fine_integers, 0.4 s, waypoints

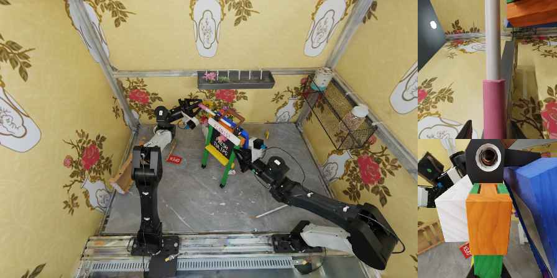R 309 -55 286, 76 65 1, 64 -74 -22, 17. L 526 105 370, 28 -93 24, 17 -20 -97, 36. Camera -140 64 889, 65 0 -76, -1 -100 -1
30930,-5489,28647,-17985,-4478,-16722,1719,52606,10502,37031,-1641,17576,-22103,3581

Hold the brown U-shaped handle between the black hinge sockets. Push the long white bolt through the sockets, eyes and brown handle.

30947,-5498,28773,-17964,-4462,-16760,0,52614,10439,37084,-1675,17624,-22081,0
